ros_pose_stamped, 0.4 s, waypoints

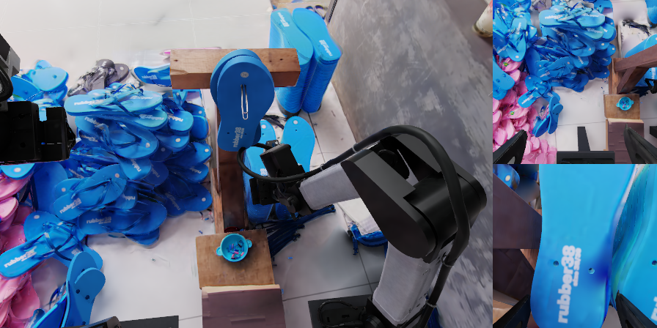R 338 -90 207, 47 11 -88, 13 -99 -6, 80. L 271 285 579, 45 0 -89, 1 -100 1, 92. Camera 23 41 951, 46 -9 -88, -10 -99 5
right_pose: {position: {x: 0.3379, y: -0.0905, z: 0.2068}, orientation: {x: -0.967, y: -0.058, z: -0.245, w: 0.043}}
right_gripper: {position: 0.0799}
left_pose: {position: {x: 0.2707, y: 0.2851, z: 0.5795}, orientation: {x: 0.973, y: 0.008, z: 0.232, w: 0.002}}
left_gripper: {position: 0.0916}

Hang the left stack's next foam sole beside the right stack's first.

right_pose: {position: {x: 0.3425, y: -0.0994, z: 0.2055}, orientation: {x: -0.967, y: -0.085, z: -0.233, w: 0.053}}
right_gripper: {position: 0.0797}
left_pose: {position: {x: 0.2707, y: 0.2851, z: 0.5795}, orientation: {x: 0.973, y: 0.008, z: 0.232, w: 0.001}}
left_gripper: {position: 0.0918}
